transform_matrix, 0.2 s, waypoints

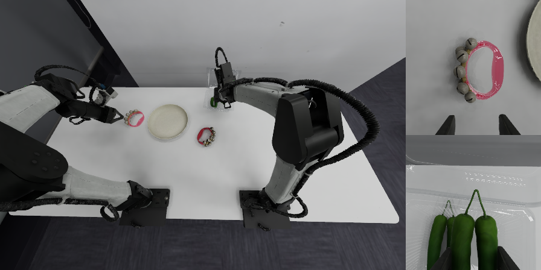R 503 -95 78, 61 -3 -79, 0 -100 4, 42. L 351 419 112, 39 -14 -91, -34 -94 0, 41. Camera 60 2 568, 39 2 -92, 2 -100 -1
right matrix: 0.789 -0.002 0.615 0.503 0.023 -0.999 -0.033 -0.095 0.614 0.040 -0.788 0.078; gripper: 0.042
left matrix: 0.854 -0.340 0.392 0.351 -0.309 -0.940 -0.144 0.419 0.418 0.002 -0.908 0.112; gripper: 0.041

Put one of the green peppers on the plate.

right matrix: 0.761 0.302 0.574 0.442 0.278 -0.951 0.132 0.008 0.586 0.059 -0.808 0.107; gripper: 0.039
left matrix: 0.854 -0.346 0.389 0.350 -0.311 -0.938 -0.152 0.418 0.417 0.008 -0.909 0.112; gripper: 0.040
